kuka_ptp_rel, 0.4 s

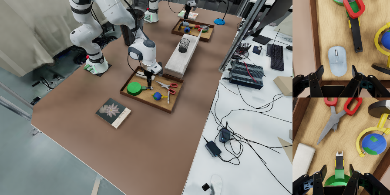R joints -6 14 6 -135 -3 149 -29, 510 -523 70, 0 0 -100, 54 -84 0, 62. L joints 3 2 6 -154 0 156 8, 410 600 68, 0 0 -100, 4 -100 0, 76. Camera 839 -1129 866, -29 49 -82, 87 49 -1

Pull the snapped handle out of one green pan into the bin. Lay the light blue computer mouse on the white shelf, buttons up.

R: PTP_REL {A1 -0.09, A2 2.10, A3 -0.30, A4 -0.27, A5 -0.30, A6 2.26, A7 -0.12}
R: GRIP(44.6)
L: PTP_REL {A1 0.03, A2 2.55, A3 0.00, A4 -0.33, A5 -0.92, A6 2.85, A7 -2.55}
L: GRIP(76.6)
